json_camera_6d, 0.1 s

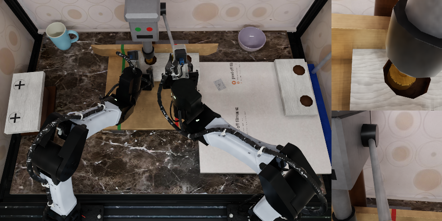R 33 -160 773, -10 -89 45, 99 -10 1, 32. L -83 -152 955, 20 -64 74, 97 5 -22, 61. Camera 942, -1 -39 -92
{"right": {"position": [0.033, -0.160, 0.773], "rotation": [-0.034, -0.444, -0.895, 0.995, -0.101, 0.012], "gripper": 0.032}, "left": {"position": [-0.083, -0.152, 0.955], "rotation": [-0.110, -0.764, -0.636, 0.974, 0.046, -0.223], "gripper": 0.061}}

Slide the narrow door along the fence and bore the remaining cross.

{"right": {"position": [0.033, -0.173, 0.734], "rotation": [-0.044, -0.483, -0.874, 0.995, -0.096, 0.003], "gripper": 0.000}, "left": {"position": [-0.103, -0.138, 0.963], "rotation": [-0.064, -0.815, -0.576, 0.991, 0.015, -0.132], "gripper": 0.060}}
